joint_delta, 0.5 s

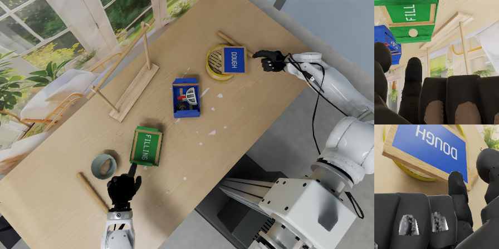R joints -122 -48 113 -96 79 36 -16, 395 -479 132, 97 20 14, -16 8 98, 21, tips -3 -136 176, 2 -177 181, 3 -140 115, 13 -136 104, 23 -130 90. L joints 49 -8 -14 -99 35 -18 30, 421 249 208, -6 -59 -81, 92 -34 18, 22, tips -25 136 181, -24 178 184, -9 137 114, 2 136 103, 13 133 91. Camera 287 129 1130, 12 -16 -98, -75 -66 1

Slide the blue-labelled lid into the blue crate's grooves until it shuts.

R566457512478610572330503t501499500i500500500r500500500l500500500 L500500500500500500500502t500500500i500500500
